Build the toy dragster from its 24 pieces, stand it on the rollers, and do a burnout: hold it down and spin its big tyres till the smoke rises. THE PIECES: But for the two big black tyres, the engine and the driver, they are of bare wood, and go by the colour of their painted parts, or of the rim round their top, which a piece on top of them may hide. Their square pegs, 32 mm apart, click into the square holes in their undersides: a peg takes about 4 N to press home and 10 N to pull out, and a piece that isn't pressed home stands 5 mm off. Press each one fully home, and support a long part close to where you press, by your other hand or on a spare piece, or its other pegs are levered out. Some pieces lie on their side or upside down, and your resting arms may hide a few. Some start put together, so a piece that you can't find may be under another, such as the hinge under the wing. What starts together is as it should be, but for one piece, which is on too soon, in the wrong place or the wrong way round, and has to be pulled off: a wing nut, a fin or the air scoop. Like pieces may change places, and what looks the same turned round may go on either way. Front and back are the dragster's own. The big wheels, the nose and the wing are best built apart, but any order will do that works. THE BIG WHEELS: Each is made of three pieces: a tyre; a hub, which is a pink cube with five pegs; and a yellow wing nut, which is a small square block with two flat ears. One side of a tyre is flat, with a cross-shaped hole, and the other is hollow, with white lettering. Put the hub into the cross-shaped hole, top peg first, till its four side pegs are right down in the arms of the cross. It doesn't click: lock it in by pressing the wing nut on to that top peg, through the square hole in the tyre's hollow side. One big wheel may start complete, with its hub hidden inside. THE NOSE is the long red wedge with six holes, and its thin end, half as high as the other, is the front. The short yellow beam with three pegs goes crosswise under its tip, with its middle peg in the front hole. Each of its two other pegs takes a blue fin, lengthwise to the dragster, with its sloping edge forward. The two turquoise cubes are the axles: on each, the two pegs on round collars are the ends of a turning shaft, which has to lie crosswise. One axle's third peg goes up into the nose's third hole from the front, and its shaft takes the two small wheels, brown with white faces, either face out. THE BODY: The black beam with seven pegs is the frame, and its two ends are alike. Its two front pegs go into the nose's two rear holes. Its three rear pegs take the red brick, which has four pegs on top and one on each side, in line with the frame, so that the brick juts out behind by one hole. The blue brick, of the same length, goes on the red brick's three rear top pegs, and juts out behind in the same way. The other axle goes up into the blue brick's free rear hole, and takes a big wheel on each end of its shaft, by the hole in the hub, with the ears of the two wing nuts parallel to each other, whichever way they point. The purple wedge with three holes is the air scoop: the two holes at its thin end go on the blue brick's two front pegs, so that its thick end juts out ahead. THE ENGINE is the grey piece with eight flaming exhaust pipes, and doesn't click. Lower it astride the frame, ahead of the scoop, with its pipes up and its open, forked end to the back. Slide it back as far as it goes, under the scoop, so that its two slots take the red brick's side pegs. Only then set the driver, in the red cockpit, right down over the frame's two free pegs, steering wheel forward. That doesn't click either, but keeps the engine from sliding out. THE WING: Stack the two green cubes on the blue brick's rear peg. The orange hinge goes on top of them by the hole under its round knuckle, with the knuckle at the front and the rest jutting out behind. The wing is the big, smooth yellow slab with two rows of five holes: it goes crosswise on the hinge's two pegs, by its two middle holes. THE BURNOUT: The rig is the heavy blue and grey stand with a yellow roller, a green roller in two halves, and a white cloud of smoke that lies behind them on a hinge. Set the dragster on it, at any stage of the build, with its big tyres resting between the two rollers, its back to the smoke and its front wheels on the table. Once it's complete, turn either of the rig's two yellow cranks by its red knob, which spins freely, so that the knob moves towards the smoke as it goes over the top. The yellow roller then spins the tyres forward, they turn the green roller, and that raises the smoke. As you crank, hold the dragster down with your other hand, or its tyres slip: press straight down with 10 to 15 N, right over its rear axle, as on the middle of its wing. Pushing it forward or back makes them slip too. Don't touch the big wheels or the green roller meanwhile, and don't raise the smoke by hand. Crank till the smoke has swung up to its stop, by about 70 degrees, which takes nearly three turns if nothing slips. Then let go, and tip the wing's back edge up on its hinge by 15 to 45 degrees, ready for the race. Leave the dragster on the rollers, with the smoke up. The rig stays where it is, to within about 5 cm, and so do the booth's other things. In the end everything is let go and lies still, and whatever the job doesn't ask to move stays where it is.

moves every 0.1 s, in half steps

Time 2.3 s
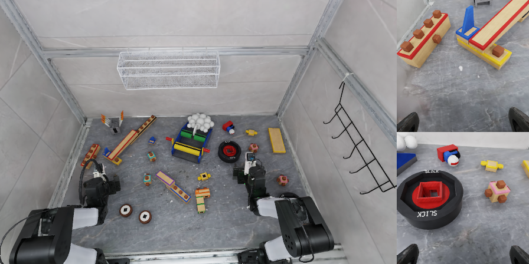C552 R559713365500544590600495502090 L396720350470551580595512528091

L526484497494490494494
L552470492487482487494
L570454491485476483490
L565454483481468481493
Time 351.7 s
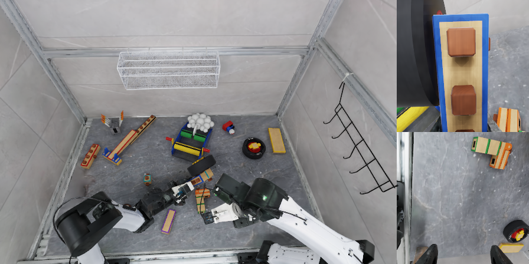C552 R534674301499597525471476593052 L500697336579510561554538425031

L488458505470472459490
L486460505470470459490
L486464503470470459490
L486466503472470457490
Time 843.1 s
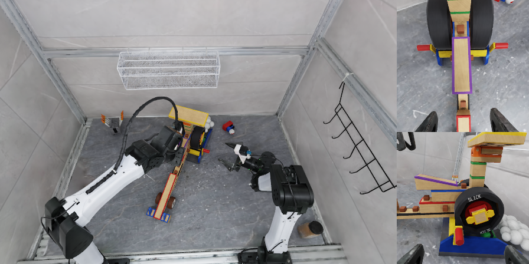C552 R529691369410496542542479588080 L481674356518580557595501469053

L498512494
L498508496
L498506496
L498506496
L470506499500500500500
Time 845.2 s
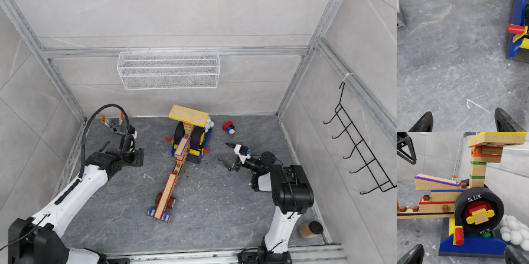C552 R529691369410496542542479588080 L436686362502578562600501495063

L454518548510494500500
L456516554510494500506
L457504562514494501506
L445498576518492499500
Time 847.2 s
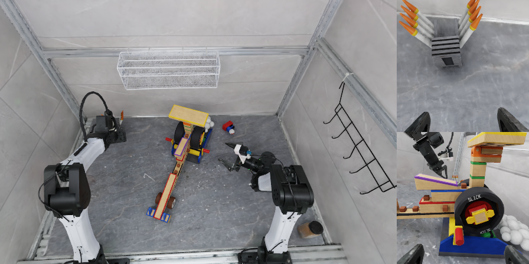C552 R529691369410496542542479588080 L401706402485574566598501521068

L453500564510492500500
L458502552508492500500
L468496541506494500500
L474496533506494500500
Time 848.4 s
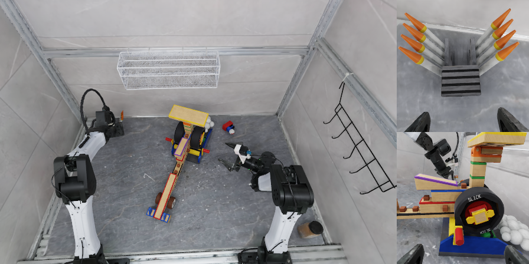C552 R529691369410496542542479588080 L394713414482573566597500526068

L483494515
L483492513
L484488509
L486486509
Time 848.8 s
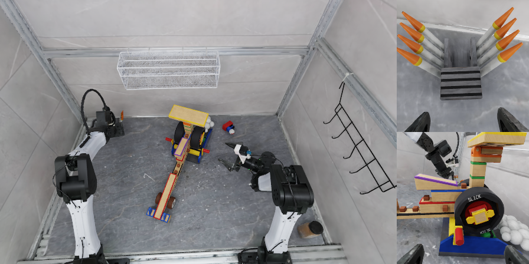C552 R529691369410496542542479588080 L393713415482573566596501526068

L486486509
L486486509
L486486509
L486486509
L488488507
L492494504
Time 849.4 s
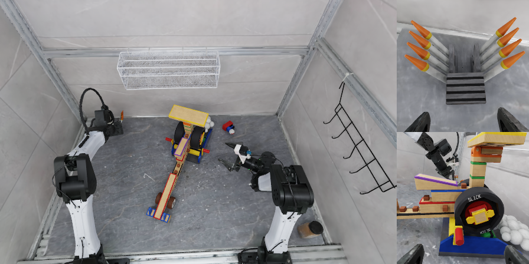C552 R529691369410496542542479588080 L392712416480572567596501527068

hold
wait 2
L502504506
L502508510502498500500
L501510512
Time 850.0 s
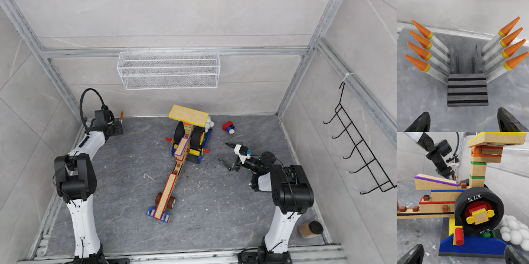C552 R529691369410496542542479588080 L391713416480572566596501528068

L503508514502498498500
L503500514
L505496512504498498500
L506496508
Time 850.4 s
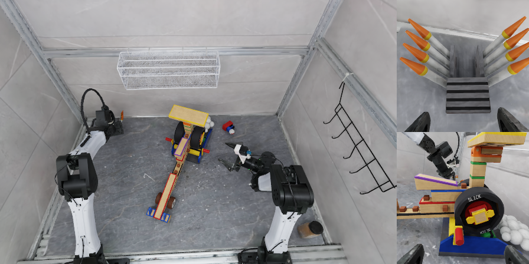C552 R529691369410496542542479588080 L391714417479572566596501529068

L506498504
L506498504
L506498504
L506498504
L506498504
L506496504
L508496504
L506496504
L504496502
L504498502
L504498502
L504498502
L504498502
L504498502
L502498502
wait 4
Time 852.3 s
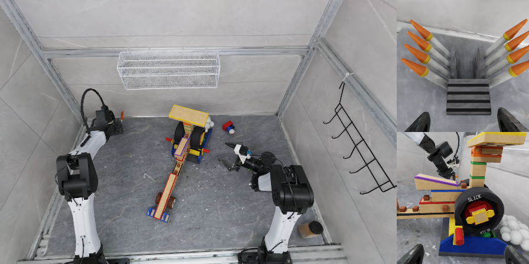C552 R529691369410496542542479588080 L391714418479572567595500530068

hold
L502506508
L503514516
L501514516
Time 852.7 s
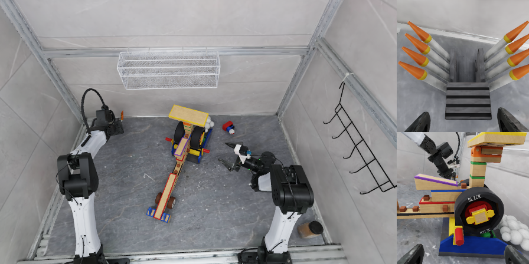C552 R529691369410496542542479588080 L390715419479571567595500530068

L501514514
L499510512
L499506514
L499508514
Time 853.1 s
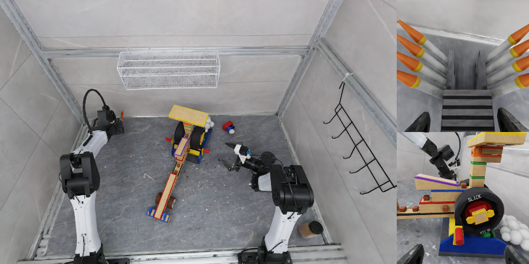C552 R529691369410496542542479588080 L390717421479571567595500530068

L499510514
L497510512
L498508510
L498506504
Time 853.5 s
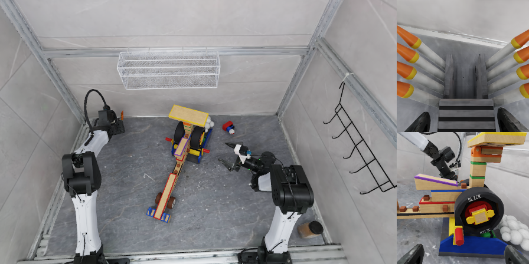C552 R529691369410496542542479588080 L390719423479571567595500530068

hold
hold
hold
L502500500498502500460
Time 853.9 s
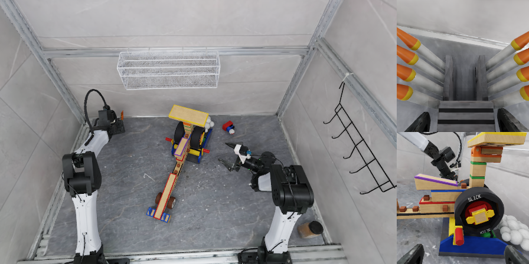C552 R529691369410496542542479588080 L390719424479571568595500530059

L502502498498502500460
L502504496496502500460
L502504496496502500460
L502504496496502500460
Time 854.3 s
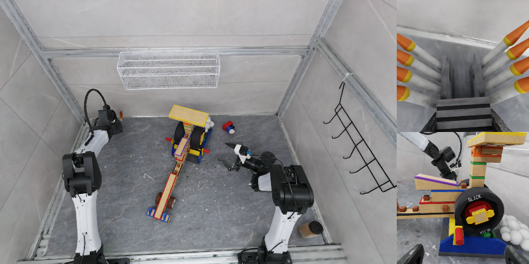C552 R529691369410496542542479588080 L390719424479571568595500530045

L502504496496502500460
L502504496
L502504496
L502506496
L502506496
L502504496
L502506496
L502506496
L502506496
L502504496
L502506496
L504506496
L502506496
L502504496
L503472488500500500490
L507440480502502500490
L516412455508500500490
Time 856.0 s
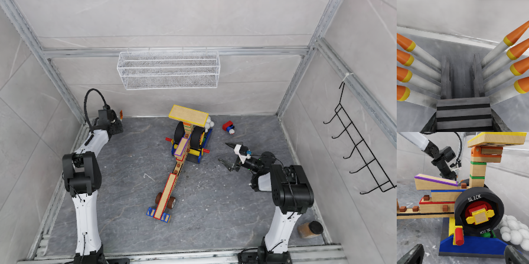C552 R529691369410496542542479588080 L390718423479571567595500530045

L525382431514498503490
L526370421516498503490
L523362435524498505490
L516374447524496505490
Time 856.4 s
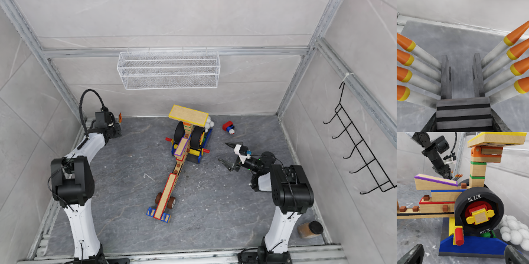C552 R529691369410496542542479588080 L394708409479572566596501530045

L517394441520498503490
L523408437518498503490
L529414433518500501490
L539414436518504501490
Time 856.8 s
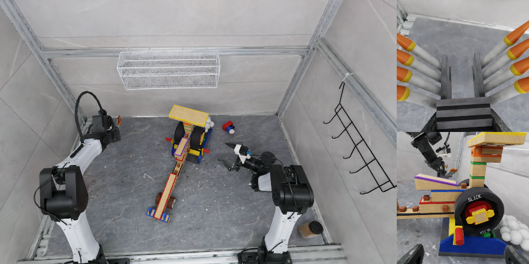C552 R529691369410496542542479588080 L397702399479572566596501529045

L545414438520508501490
L547418438520508501490
L534432455520506501490
L534438453518506501490
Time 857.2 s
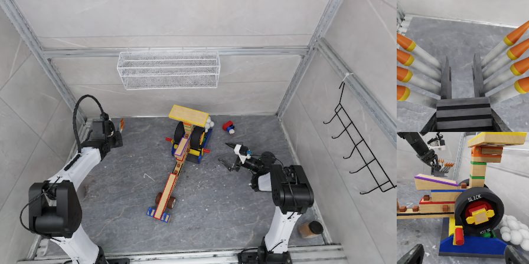C552 R529691369410496542542479588080 L405694388482569570597500524045

L534444447514508501490
L543446432512510501490
L536446446512508501490
L537450442510508500490
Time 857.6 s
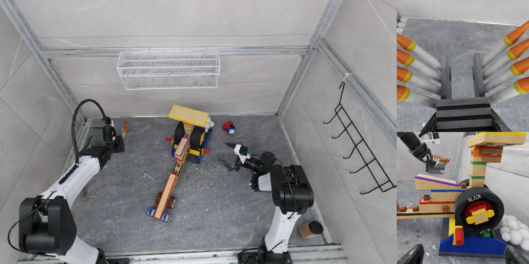C552 R529691369410496542542479588080 L412689380486567573598500519045

L537460434506508500490
L544468418502510500490
L533470431504508500490
L533464437506508500490
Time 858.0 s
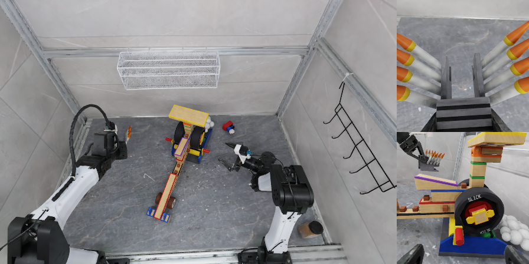C552 R529691369410496542542479588080 L419685370491567574599500513045

L539464438508508500490
L549464428508512500490
L537468444508508500490
L534466449508508500490
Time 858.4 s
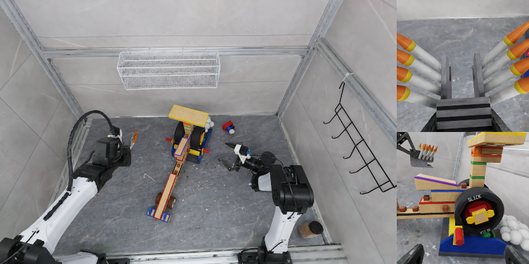C552 R529691369410496542542479588080 L427680362496565576600500505045

L540468452508510500490
L553468442508514500490
L540472452508510498490
L534466461508508498490
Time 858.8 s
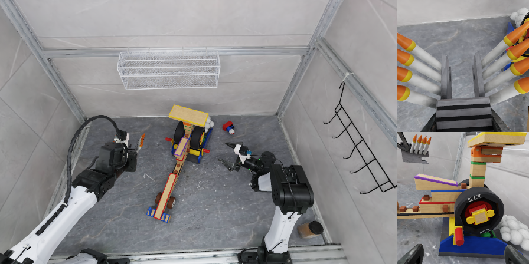C552 R529691369410496542542479588080 L436676355503563578600500496045

L535466468508508498490
L543462468510510498490
L554446466514512497490
L561442479516512495490
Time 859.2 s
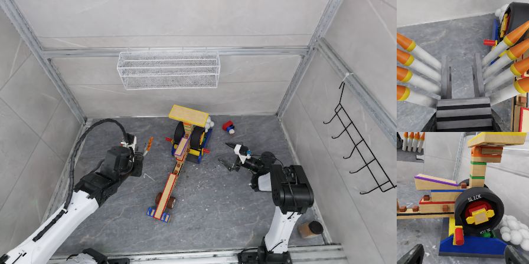C552 R529691369410496542542479588080 L444674351509563577599501488045

L568442491518512495490
L576450501516512495490
L558462507514508497490
L559462513514506495490
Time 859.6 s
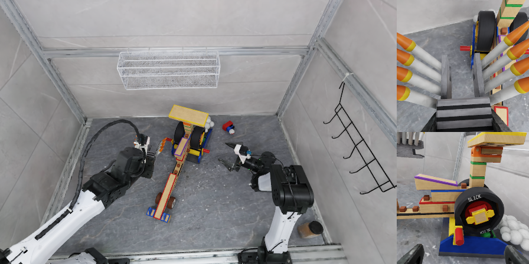C552 R529691369410496542542479588080 L456671349516561578598502478045

L565454517518506491490
L579440522523508487490
L561444519521506487490
L553458514514506491490
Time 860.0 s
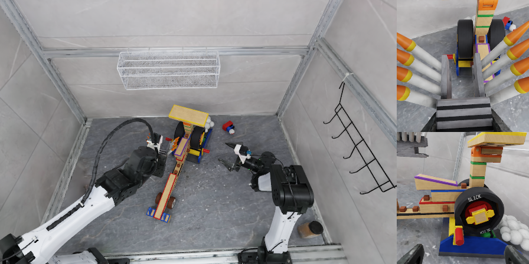C552 R529691369410496542542479588080 L468669350522558578596502472045

L550470508510506494490
L544474508508506496490
L542482504506506496490
L532482503506504496490
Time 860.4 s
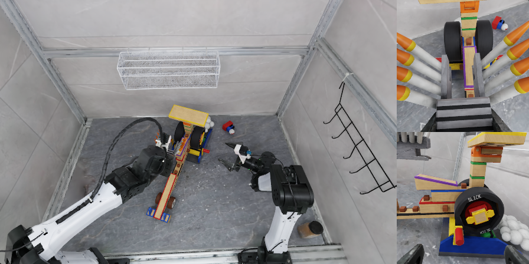C552 R529691369410496542542479588080 L474670351525559577595502468045

L528482503506504496490
L522488503506502496490
L514490507508500494490
L508490508508500494490
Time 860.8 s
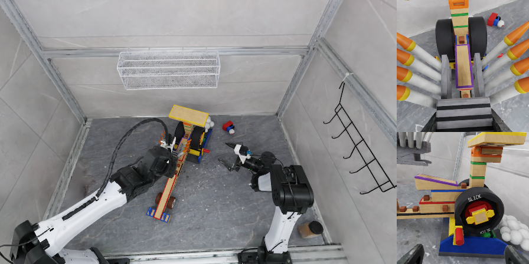C552 R529691369410496542542479588080 L477671351526560576594503466045

L506492508510498492490
L506498508508498494490
L504500506508498494490
L502500506508498496490
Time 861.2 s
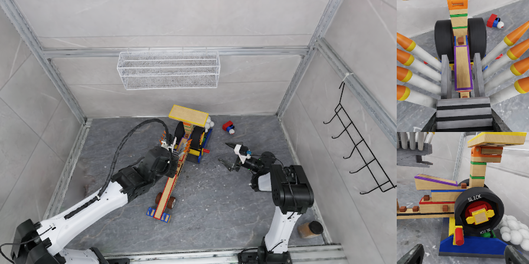C552 R529691369410496542542479588080 L478672351526559576594503466045

L502500506508498494490
L502496506508498494490
L502492504508498494490
L502490504506498496490
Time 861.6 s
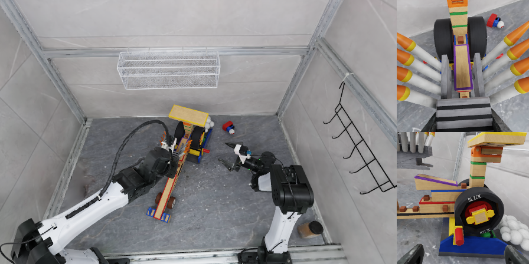C552 R529691369410496542542479588080 L478673351526559576594503466045

L500490504506498496490
L500490504506498496490
L500488504506498496490
L500488504506498496490
L500488504506498496490
L500488504506498496490
L500488502508498494490
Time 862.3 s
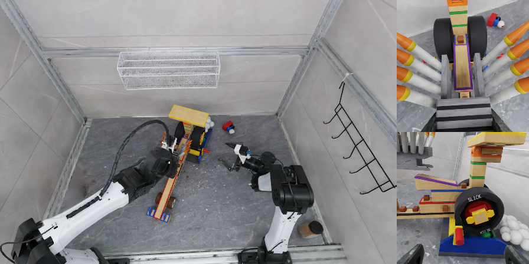C552 R529691369410496542542479588080 L478674352526559576594503466045

L500488502506498494490
L500490502506500496490
L500488500504500496490
L500488500
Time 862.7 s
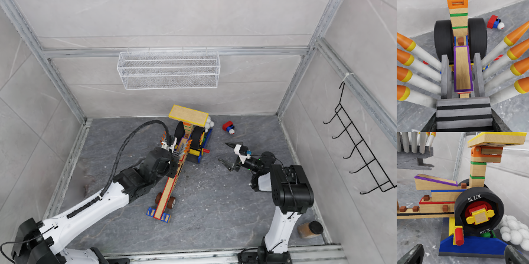C552 R529691369410496542542479588080 L478674352526558577594502466045

L498490500
L498490500
L498494500
L498500500504500496490
L498504502504500496490
L498508502504500494490
L500504502504500494490
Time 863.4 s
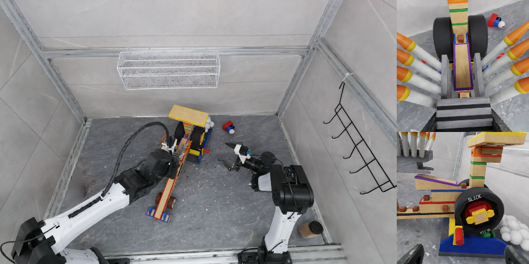C552 R529691369410496542542479588080 L478676352526558577594502466045

L502502502504500494490
L502498502504500494490
L502498502504500494490
L500498500504500494490
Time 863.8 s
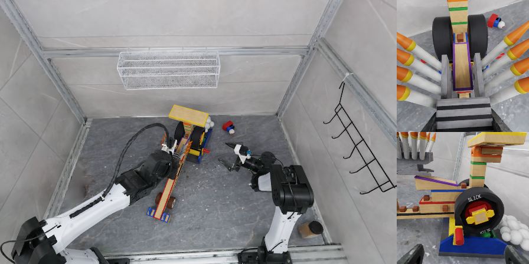C552 R529691369410496542542479588080 L479677352527558577594502466045

hold
L500494500
L500492500
L500490500
